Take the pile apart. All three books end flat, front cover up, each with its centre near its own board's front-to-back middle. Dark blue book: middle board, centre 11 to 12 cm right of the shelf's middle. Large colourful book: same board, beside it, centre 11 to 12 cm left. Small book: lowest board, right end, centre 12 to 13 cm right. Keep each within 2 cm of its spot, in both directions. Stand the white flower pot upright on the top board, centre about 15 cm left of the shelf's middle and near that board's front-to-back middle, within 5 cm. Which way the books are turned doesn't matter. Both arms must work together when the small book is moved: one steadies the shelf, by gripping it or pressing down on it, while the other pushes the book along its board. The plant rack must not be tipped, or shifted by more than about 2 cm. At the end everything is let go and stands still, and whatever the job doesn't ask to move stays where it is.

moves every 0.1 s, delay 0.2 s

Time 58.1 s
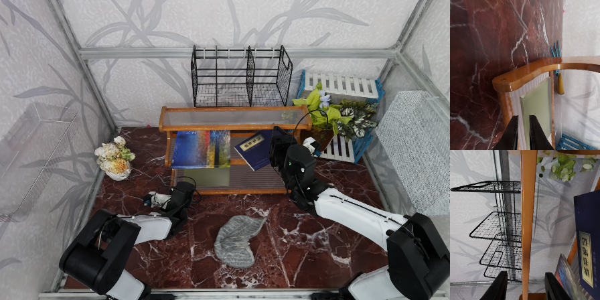C550 R540647392486508599503600492041 L455710377483560578509422562014

L499504518498500498486
L498505519497500499500
L497506516
L497505513498500499500
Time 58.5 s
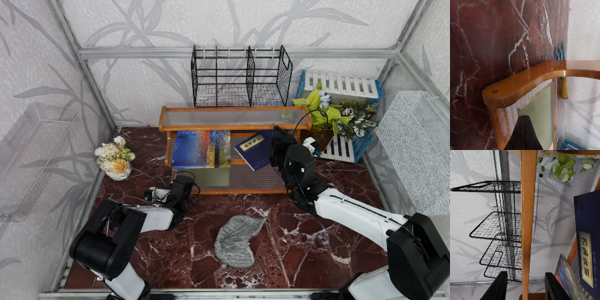C550 R540647392486508599503600492041 L454712382483563576507424565000

L497505512498499499500
L498504513
L498503514498499499500
L497503512
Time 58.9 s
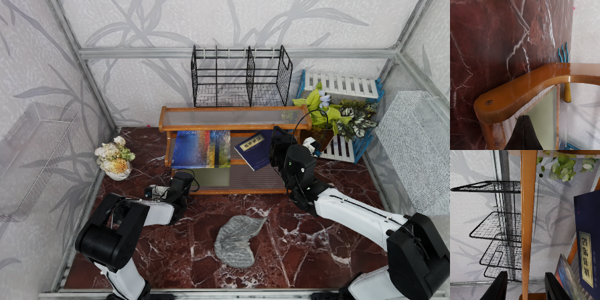C550 R540647392486508599503600492041 L453714385483565575507425566000

L497503509
L498502506
L498502504
L499501505
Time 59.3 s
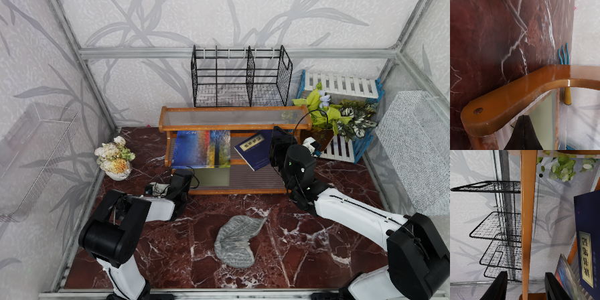C550 R540647392486508599503600492041 L453714387483565574507426567000

L498501505
L498501505
L498501504
L500500502
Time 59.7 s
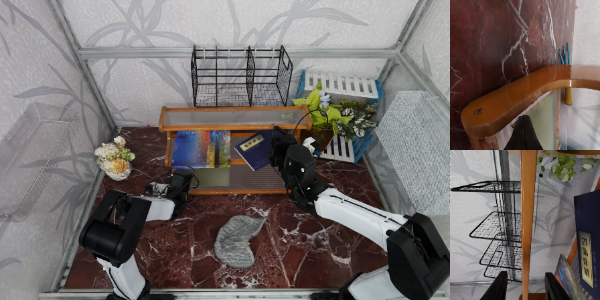C550 R540647392486508599503600492041 L453715387483566574506426567000

L500500501
hold
hold
hold
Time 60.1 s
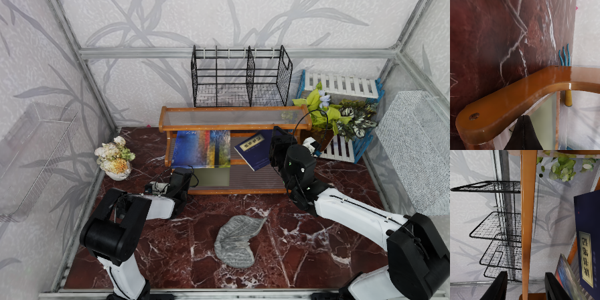C550 R540647392486508599503600492041 L452715388483566573506426568000

R499501509 L499502501500498500500
R498501517 L498504503501497499500
R498502525500501500494 L497507503501496499500
R498501526500501500494 L497508503502495499500
R499499517501501500478 L497506505503494499500
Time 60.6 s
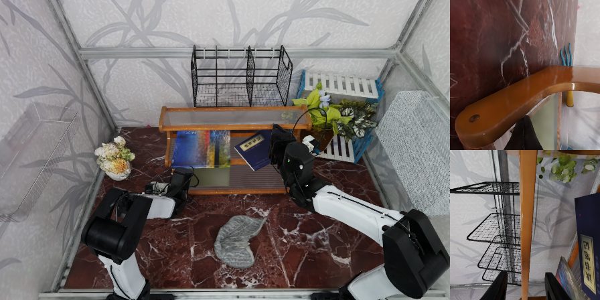C550 R540647396487509599503600491039 L453716388483567572506427568000

R499498507501500500481 L497504505503494499500
R499497500501499500474 L497505502501495500500
R499497500501499501483 L498505499500497500500
R499499499501499500492 L497505497
